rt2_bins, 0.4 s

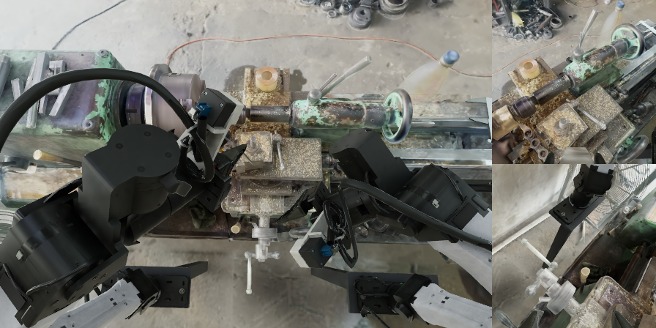R 135 -20 1190, -30 72 -63, 75 59 31, 49. L 247 82 1324, 63 -56 -54, -63 -77 6, 24. Camera 102 52 1722, 28 2 -96, 2 -100 -2

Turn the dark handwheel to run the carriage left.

0 108 127 114 98 91 158 117 151 136 127 140 136 184 255
